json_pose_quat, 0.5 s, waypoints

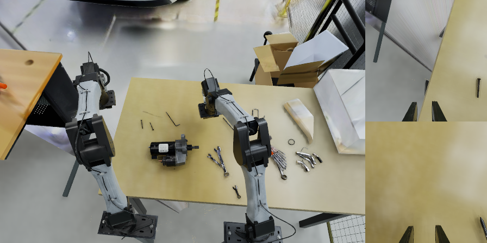R 504 -51 56, 35 7 -93, 26 -96 3, 25. L 447 397 142, 30 9 -95, 27 -96 -1, 17. Camera -109 30 918, 54 3 -84, 8 -100 1
{"right": {"position": [0.504, -0.051, 0.056], "rotation": [0.010, -0.974, -0.133, -0.181], "gripper": 0.025}, "left": {"position": [0.447, 0.397, 0.142], "rotation": [0.025, -0.977, -0.137, -0.159], "gripper": 0.017}}

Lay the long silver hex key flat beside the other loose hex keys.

{"right": {"position": [0.488, 0.098, 0.060], "rotation": [0.077, -0.921, -0.292, -0.244], "gripper": 0.028}, "left": {"rotation": [0.026, -0.977, -0.137, -0.160], "gripper": 0.018}}
